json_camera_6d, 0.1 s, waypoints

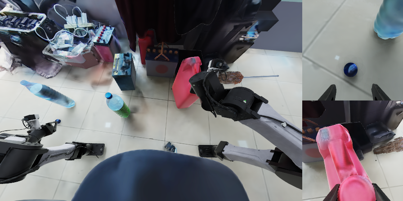R 239 -96 471, 24 -57 79, 96 24 -13, 47. L -656 157 652, -21 -34 92, 94 -32 10, 54. Camera 725, -1 -38 -92
{"right": {"position": [0.239, -0.096, 0.471], "rotation": [0.112, -0.788, -0.605, 0.963, 0.235, -0.128], "gripper": 0.047}, "left": {"position": [-0.656, 0.157, 0.652], "rotation": [-0.256, -0.886, -0.386, 0.943, -0.317, 0.103], "gripper": 0.054}}

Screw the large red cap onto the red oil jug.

{"right": {"position": [0.248, -0.091, 0.470], "rotation": [0.142, -0.773, -0.619, 0.947, 0.288, -0.144], "gripper": 0.046}, "left": {"position": [-0.656, 0.156, 0.652], "rotation": [-0.248, -0.888, -0.387, 0.945, -0.310, 0.105], "gripper": 0.053}}
